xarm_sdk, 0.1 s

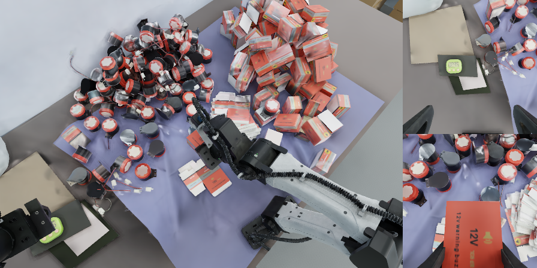R 284 -154 151, 63 13 -77, 18 -98 -1, 50. L 278 279 299, 46 1 -89, 0 -100 -2, 94. Camera 54 0 800, 37 -23 -90, -53 -85 0
right.set_servo_cartesian([283.7, -154.4, 150.6, -179.3, -39.8, 10.2])
right.set_gripper_position(456)
left.set_servo_cartesian([278.4, 279.2, 299.1, -179.0, -27.3, -0.5])
left.set_gripper_position(849)

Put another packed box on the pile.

right.set_servo_cartesian([252.3, -203.9, 144.8, -181.3, -39.7, -2.0])
right.set_gripper_position(403)
left.set_servo_cartesian([278.3, 279.1, 299.3, -179.0, -27.3, -0.5])
left.set_gripper_position(850)
